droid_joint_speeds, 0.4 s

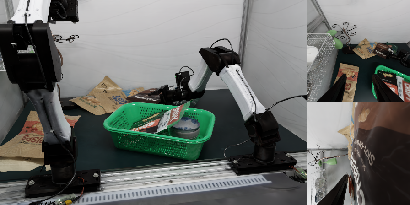R joints 15 141 85 35 -39 72, 552 -41 50, 53 80 -29, -9 -29 -95, 44. L joints -4 65 102 -68 0 0, 277 293 440, 85 -4 -52, -5 -100 0, 56. Camera -674 168 507, 92 -16 -36, -17 -98 0

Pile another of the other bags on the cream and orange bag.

[0.00, 0.00, 0.01, -0.03, 0.00, -0.01, 0.61, 0.00, 0.00, 0.00, 0.00, 0.00, 0.00, 0.36]
